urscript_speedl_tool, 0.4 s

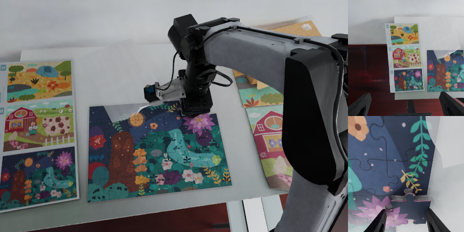R 89 558 297, 1 100 0, -13 0 99, 56. L -284 266 160, -5 88 47, 99 -2 13, 95. Camera 582, 8 90 43, 100 -8 0

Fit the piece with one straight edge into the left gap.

speedl(in_tool([0.000, 0.000, 0.000, 0.00, 0.00, 0.00]), a=5) # right
rq_move(113) # right
speedl(in_tool([0.000, 0.000, 0.000, 0.00, 0.00, 0.00]), a=5) # left
rq_move(0) # left
